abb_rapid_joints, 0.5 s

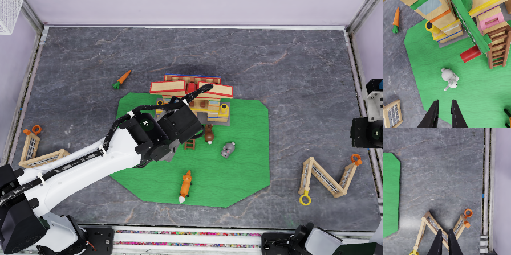R joints -28 75 73 -67 -11 -27, 268 -410 197, 41 0 -91, 1 -100 0, 9. L joints -53 96 78 -64 -27 -27, 263 87 137, 43 17 -89, -33 -89 -33, 16. Camera -1 -28 863, 38 3 -93, 3 -100 -2
T_ROB_R: MoveAbsJ [-28.3,75.0,73.4,-66.9,-10.8,-27.3], vmax, fine, tool0;
T_ROB_R: g_MoveTo 8.8;
T_ROB_L: MoveAbsJ [-52.8,95.8,78.2,-63.7,-27.0,-26.6], vmax, fine, tool0;
T_ROB_L: g_MoveTo 16.5;

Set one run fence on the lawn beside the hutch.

T_ROB_L: MoveAbsJ [-24.1,81.4,71.1,-75.9,-12.8,31.2], vmax, fine, tool0;
T_ROB_L: g_MoveTo 26.9;
